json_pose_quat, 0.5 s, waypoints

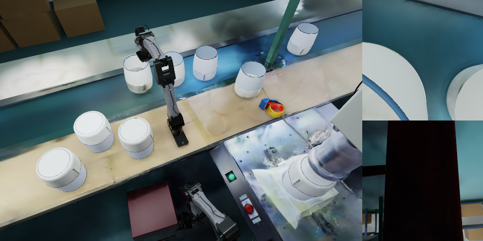R -176 -108 297, -76 3 -65, -10 -99 8, 48. L -28 771 928, 0 41 -91, 97 21 9, 7. Camera -232 -342 1816, 21 54 -82, 93 -38 -1
{"right": {"position": [-0.176, -0.108, 0.297], "rotation": [0.014, 0.905, -0.063, -0.421], "gripper": 0.048}, "left": {"position": [-0.028, 0.771, 0.928], "rotation": [0.131, -0.609, -0.766, -0.163], "gripper": 0.007}}

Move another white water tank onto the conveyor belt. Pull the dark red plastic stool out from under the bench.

{"right": {"rotation": [0.007, 0.905, -0.058, -0.421], "gripper": 0.004}, "left": {"position": [-0.035, 0.789, 0.882], "rotation": [0.127, -0.601, -0.773, -0.156], "gripper": 0.000}}
